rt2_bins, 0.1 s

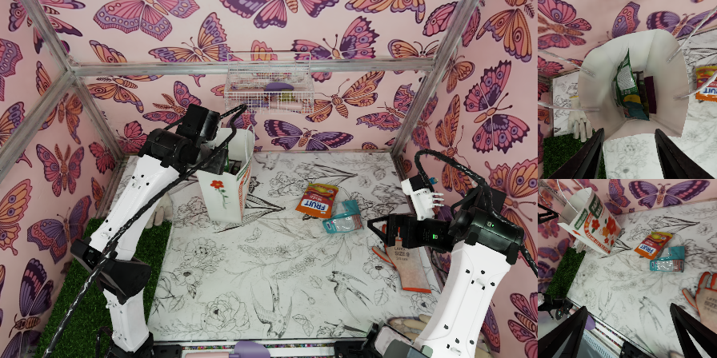R 223 -303 315, 59 52 -62, 30 -85 -42, 94. L 431 122 316, 63 -5 -78, -24 -96 -13, 59. Camera -112 -30 898, 63 -1 -78, -2 -100 0

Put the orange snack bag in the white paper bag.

0 128 128 128 128 128 128 0 120 125 128 133 122 116 93
